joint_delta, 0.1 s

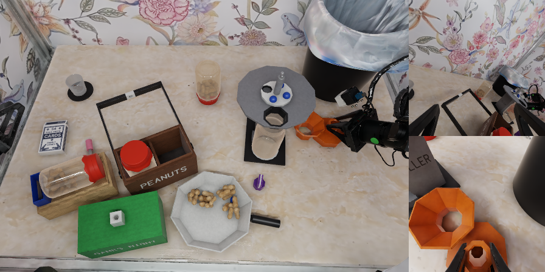R joints -18 108 59 -9 -41 -48, 427 -323 55, 58 51 -63, 67 -74 2, 28. L joints 43 80 32 61 74 -46, 323 392 261, 86 -51 7, -46 -70 55, 92. Camera 3 -1 710, 51 3 -86, 3 -100 -2

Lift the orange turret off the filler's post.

R504510497516480507498 L500500500500500500499
